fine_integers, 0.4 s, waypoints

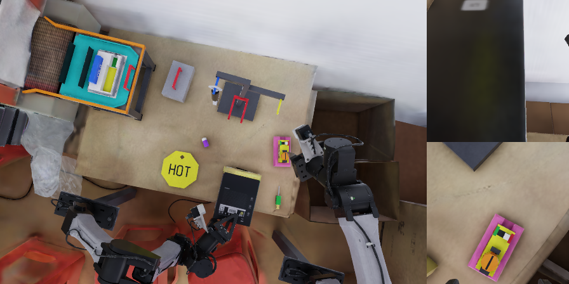R 382 -202 180, 35 34 -87, 68 -73 -1, 54. L 128 -81 39, 88 -46 -11, 9 -6 99, 91. Camera 290 26 1010, 6 2 -100, 28 -96 0
38200,-20198,18010,-26627,-10477,-6978,5428,12829,-8138,3913,15015,8965,8198,9145

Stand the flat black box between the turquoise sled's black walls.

38225,-20188,18025,-26619,-10488,-6975,5408,12943,-8249,3487,15002,9028,8148,9200
